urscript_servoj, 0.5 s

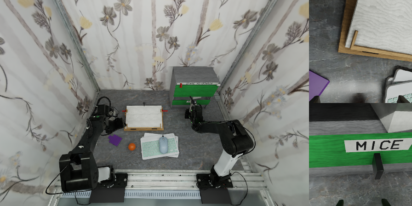R joints 15 104 45 31 16 7, 464 -225 92, 88 -4 -46, -3 -100 2, 36. L joints 6 75 53 -45 22 -15, 289 276 126, 36 -32 -88, 20 -89 40, 75. Camera -107 61 878, 63 -1 -78, 0 -100 2
servoj([0.2647, 1.8177, 0.7888, 0.5443, 0.2732, 0.1167]) # right
rq_move(159) # right
servoj([0.0980, 1.3159, 0.9256, -0.7917, 0.3753, -0.2582]) # left
rq_move(52) # left

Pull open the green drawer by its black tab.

servoj([0.1503, 1.8674, 0.8266, 0.6207, 0.1212, 0.0525]) # right
rq_move(161) # right
servoj([-0.0237, 1.1156, 0.8283, -0.9205, 0.2946, 0.0199]) # left
rq_move(39) # left
